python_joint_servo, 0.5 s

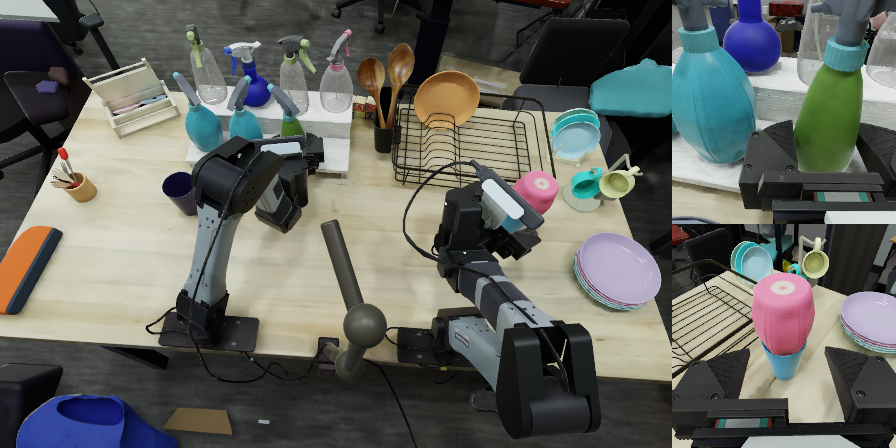R joints 8 55 14 13 58 22, 267 -373 154, 59 -77 -25, -79 -61 2, 92. L joints -26 126 44 78 -35 -4, 494 127 88, 99 16 -7, 16 -99 3, 66. Camera -186 -20 849, 49 2 -87, 7 -100 1
right.servo_j([0.146, 0.953, 0.246, 0.234, 1.013, 0.384])
right.gripper.move(0.092)
left.servo_j([-0.452, 2.195, 0.770, 1.353, -0.609, -0.074])
left.gripper.move(0.066)

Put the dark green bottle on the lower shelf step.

right.servo_j([0.149, 0.953, 0.262, 0.241, 1.019, 0.385])
right.gripper.move(0.093)
left.servo_j([-0.454, 2.198, 0.764, 1.351, -0.607, -0.074])
left.gripper.move(0.026)
